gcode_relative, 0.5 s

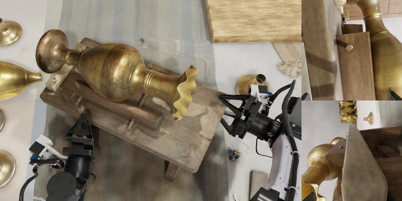R 352 -208 257, 55 83 -8, -10 -3 -99, 71. L 293 135 265, 100 -10 -2, 2 -7 100, 80. Camera 4 -3 970, 45 -3 -89, -1 -100 3

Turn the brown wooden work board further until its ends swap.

T1 G91 G1 X12.5 Y-0.4 Z-1.0 A0.1 B-0.1 C1.4 S70.1
T2 G91 G1 X-2.2 Y-7.9 Z3.1 A-4.0 B-3.0 C-0.5 S80.7
